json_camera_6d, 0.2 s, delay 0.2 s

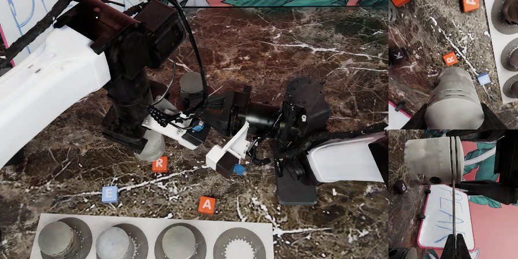R 5 -39 656, -97 -20 14, -3 -50 -87, 2. L -86 6 625, 3 47 88, -39 82 -42, 59. Camera 713, -2 -48 -88
{"right": {"position": [0.005, -0.039, 0.656], "rotation": [-0.241, 0.845, -0.477, -0.026, -0.497, -0.867], "gripper": 0.002}, "left": {"position": [-0.086, 0.006, 0.625], "rotation": [0.921, 0.330, -0.208, -0.388, 0.822, -0.417], "gripper": 0.059}}

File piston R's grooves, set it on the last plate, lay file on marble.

{"right": {"position": [0.003, -0.037, 0.655], "rotation": [-0.235, 0.850, -0.472, -0.029, -0.491, -0.871], "gripper": 0.000}, "left": {"position": [-0.089, 0.011, 0.626], "rotation": [0.921, 0.337, -0.196, -0.390, 0.805, -0.447], "gripper": 0.019}}
